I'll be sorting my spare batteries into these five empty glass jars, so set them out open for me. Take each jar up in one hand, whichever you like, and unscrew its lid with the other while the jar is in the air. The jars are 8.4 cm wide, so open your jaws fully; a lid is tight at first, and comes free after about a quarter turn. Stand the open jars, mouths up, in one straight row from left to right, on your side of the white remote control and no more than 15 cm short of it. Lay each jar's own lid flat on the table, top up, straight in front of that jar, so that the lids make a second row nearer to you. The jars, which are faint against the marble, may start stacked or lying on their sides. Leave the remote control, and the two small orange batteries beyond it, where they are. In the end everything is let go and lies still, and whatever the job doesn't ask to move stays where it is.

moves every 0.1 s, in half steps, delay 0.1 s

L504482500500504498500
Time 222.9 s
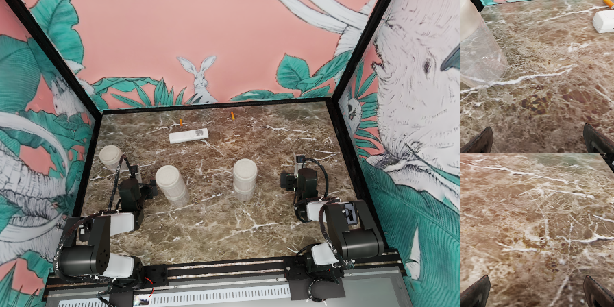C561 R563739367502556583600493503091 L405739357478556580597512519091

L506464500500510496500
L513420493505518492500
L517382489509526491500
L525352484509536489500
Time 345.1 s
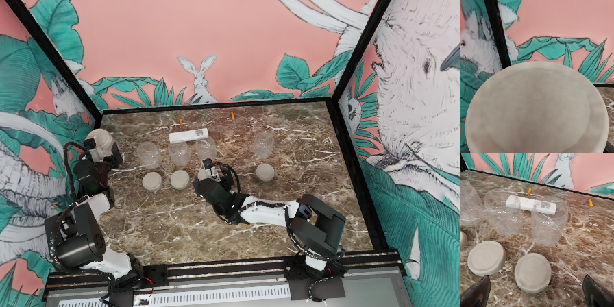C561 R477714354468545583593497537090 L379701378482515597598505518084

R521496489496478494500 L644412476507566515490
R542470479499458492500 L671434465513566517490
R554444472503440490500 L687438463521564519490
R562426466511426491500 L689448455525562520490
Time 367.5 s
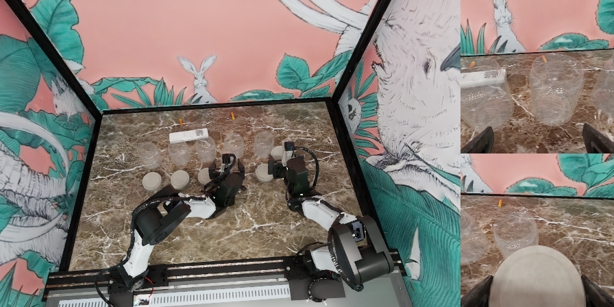C561 R543713374486539591599502514082 L491727373498526596600500502089

R376518474481506491490 L345484451476492506500
R371530477483510489490 L349486450474494506500
R379528488492514495490 L353492446471498508500
R386520498504516502490 L356498442469500510500
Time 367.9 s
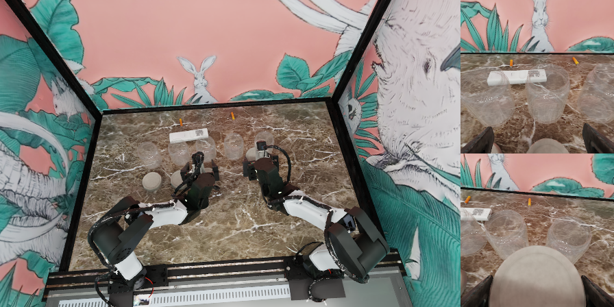C561 R518712370483545588598500519082 L465718367490531595599498511089

R428566497504518502490 L356504440467500510500
R458608495502516500490 L358510438465500510500
R484620497502514500490 L362514437463502512500
R494612500504510502490 L364520433461504511500
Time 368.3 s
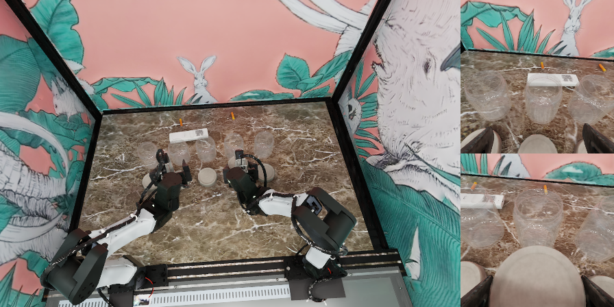C561 R504728368487548587599498516082 L440709361484534592598495519089

R494576504508508507490 L374510437463506510500
R492546505511506509490 L384500442465508508500
R492524505511504509490 L395506445464512506500
R496520506510502507490 L407510448464514504500
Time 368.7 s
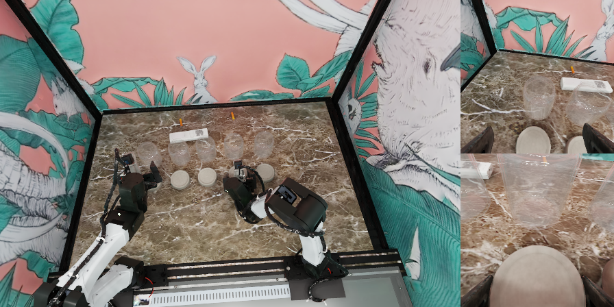C561 R504744367490548587599497513082 L415702354475538589596496528089

R498516504506502504490 L429508459470516500500
R500516500 L450508467474518498500
R504516498 L476514476478518499500
R506514496 L489514481482514499500
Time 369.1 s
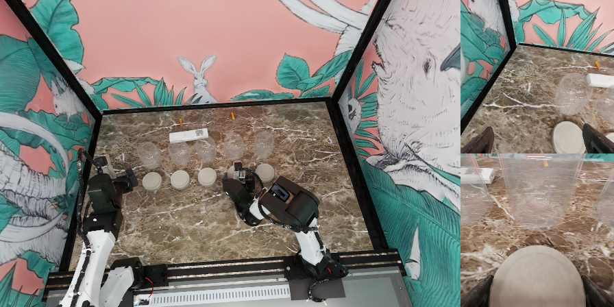C561 R503745368488544589599501513082 L397700349471545584595499532089

R504514494496500494514 L505512486486514497500
R502512494496500494508 L511510491488512497500
R502512494496500494507 L513506493490510497500
R502512494496500494500 L513504493492510497500
